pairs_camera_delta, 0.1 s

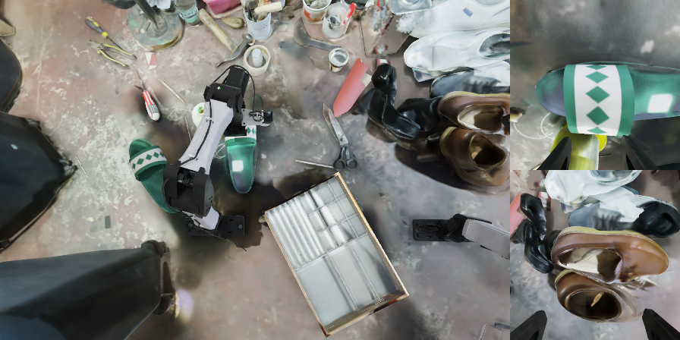R 638 -120 665, 7 -36 93, 100 -2 -9, 92. L -55 -141 929, 9 14 99, 4 99 -14, 49. Camera 1011, -9 -12 -99

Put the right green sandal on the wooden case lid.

R: position x=+0 y=+0 z=+0 | L: position x=-1 y=+0 z=+3 rotation rx=+0.5 ry=+0.4 rz=-0.2 grip=+40
